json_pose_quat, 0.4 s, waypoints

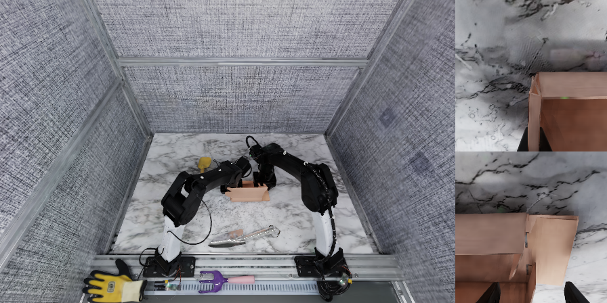R 328 -99 46, -15 1 -99, 1 -100 -1, 56. L 325 55 25, 19 1 -98, 1 -100 -1, 5. Camera -124 72 881, 64 0 -77, 0 -100 0
{"right": {"position": [0.328, -0.099, 0.046], "rotation": [0.005, -0.997, -0.006, 0.075], "gripper": 0.056}, "left": {"position": [0.325, 0.055, 0.025], "rotation": [0.005, -0.995, -0.002, -0.097], "gripper": 0.005}}

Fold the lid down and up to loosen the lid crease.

{"right": {"position": [0.330, -0.096, 0.025], "rotation": [0.003, -0.997, -0.008, 0.072], "gripper": 0.032}, "left": {"gripper": 0.000}}
